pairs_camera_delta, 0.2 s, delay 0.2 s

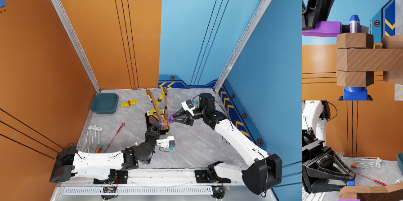R 114 92 644, -98 18 -2, -15 -75 64, 19. L 31 132 664, 34 -71 61, -1 65 76, 22. Camera 876, -1 -64 -76

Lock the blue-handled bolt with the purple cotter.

R: position x=+0 y=+4 z=+4 rotation rx=-0.2 ry=+2.1 rz=-0.1 grip=-19 | L: position x=+0 y=+0 z=+0 grip=-22
